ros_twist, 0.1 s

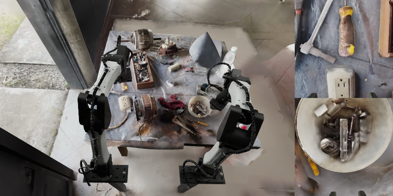R 317 -316 97, 16 11 -98, 75 -67 4, 23. L 449 173 147, 36 10 -93, 22 -98 -2, 53. Camera -154 20 884, 55 1 -83, 1 -100 -1

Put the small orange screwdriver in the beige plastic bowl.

right_twist: {linear: {x: -0.084, y: -0.049, z: 0.007}, angular: {x: 0.15, y: -0.14, z: 0.21}}
right_gripper: {position: 0.026}
left_twist: {linear: {x: 0.000, y: 0.000, z: 0.000}, angular: {x: 0.00, y: 0.00, z: 0.00}}
left_gripper: {position: 0.053}
